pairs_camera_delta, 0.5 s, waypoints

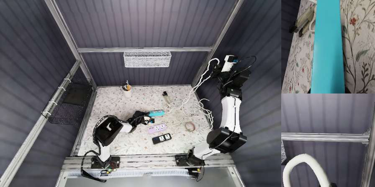R 485 -188 679, -12 -81 58, 99 -9 8, 7. L 74 192 931, 68 -20 70, 9 98 20, 30. Camera 912, -1 -63 -78

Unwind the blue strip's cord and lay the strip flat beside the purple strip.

R: position x=+0 y=+17 z=+28 rotation rx=-9.5 ry=+6.7 rz=-8.0 grip=-7 | L: position x=-1 y=+17 z=+21 rotation rx=-0.2 ry=-0.2 rz=+0.0 grip=-30
